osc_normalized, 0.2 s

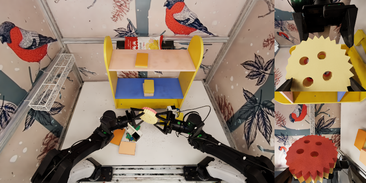R 216 -44 249, 30 95 -3, -4 -2 -100, 94. L 236 28 264, 32 -95 0, 1 0 -100, 82. Camera -122 57 898, 64 0 -77, 0 -100 -1

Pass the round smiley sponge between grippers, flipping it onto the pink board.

[0.006, 0.049, 0.000, -0.006, 0.006, 0.012, -1.00, -0.003, -0.001, 0.000, 0.000, 0.000, 0.000, -0.69]
